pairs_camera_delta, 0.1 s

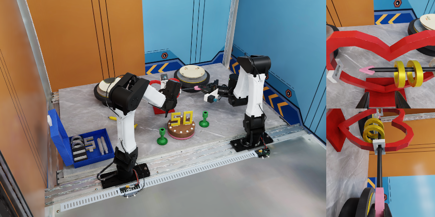R 198 -109 1476, -95 -17 27, 0 -84 -54, 10. L 1 -69 1398, -15 -24 96, 99 -11 13, 33. Camera 920, 0 -80 -60

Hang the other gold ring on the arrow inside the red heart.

R: position x=-14 y=+1 z=-1 rotation rx=-0.4 ry=+0.1 rz=+0.0 grip=-10 | L: position x=-52 y=-13 z=-16 rotation rx=+3.9 ry=+1.0 rz=+1.0 grip=+10
